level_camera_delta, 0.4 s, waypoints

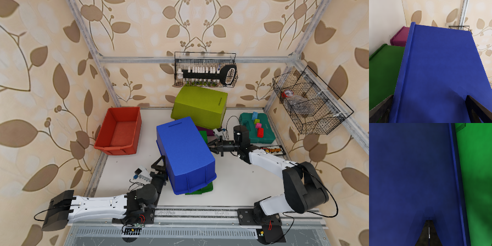R 102 692 425, -97 21 11, 21 98 -3, 0. L -106 699 340, 21 2 98, 1 -100 2, 93. Camera 888, -1 76 65, 100 1 0

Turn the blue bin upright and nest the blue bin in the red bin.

R501502501499501500500 L519439504500513503501
